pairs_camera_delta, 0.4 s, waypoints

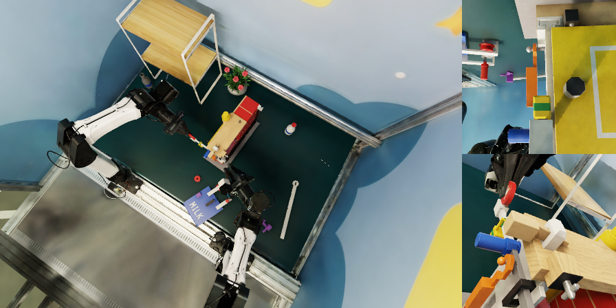R -8 58 814, -56 -77 29, 66 -63 -41, 19. L -173 -79 870, 65 57 50, 59 -79 14, 6. Camera 1007, 1 -21 -98

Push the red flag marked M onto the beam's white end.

R: position x=+0 y=+0 z=+0 rotation rx=-0.1 ry=-0.1 rz=+0.0 grip=-1 | L: position x=+8 y=+1 z=-1 rotation rx=+1.5 ry=-1.6 rz=+0.2 grip=-6
